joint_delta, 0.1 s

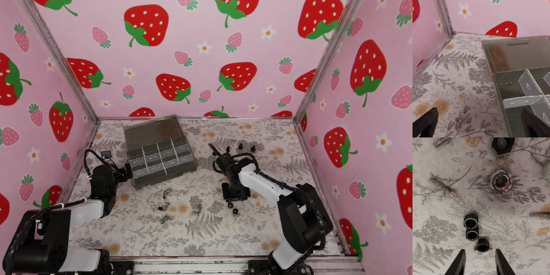R joints 31 95 62 -57 2 25, 248 -169 60, 3 -2 -100, 9 -100 3, 36. L joints -1 83 24 35 -13 -4, 383 332 105, 90 20 -39, 21 -98 -2, 95. Camera -106 -53 892, 63 -1 -78, -1 -100 0

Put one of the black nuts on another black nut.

R514513500502480488501
